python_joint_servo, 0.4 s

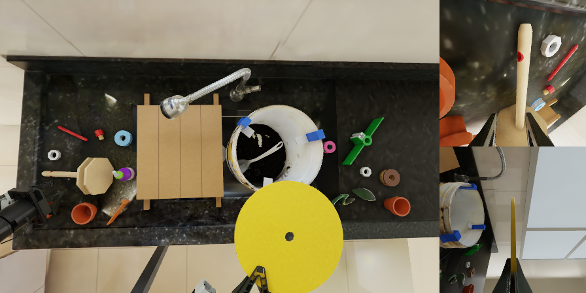R joints 60 63 20 42 75 -90, 260 -106 295, 96 -26 0, 0 0 100, 5. L joints 35 120 73 -27 28 -62, 396 408 65, 47 -23 -85, 88 10 46, 37. Camera 459 -10 692, 8 -7 -99, -1 -100 6
right.servo_j([1.042, 1.094, 0.352, 0.736, 1.309, -1.565])
right.gripper.move(0.005)
left.servo_j([0.602, 2.086, 1.281, -0.474, 0.480, -1.078])
left.gripper.move(0.037)

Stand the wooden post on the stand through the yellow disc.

right.gripper.move(0.000)
left.servo_j([0.590, 2.097, 1.315, -0.470, 0.493, -1.093])
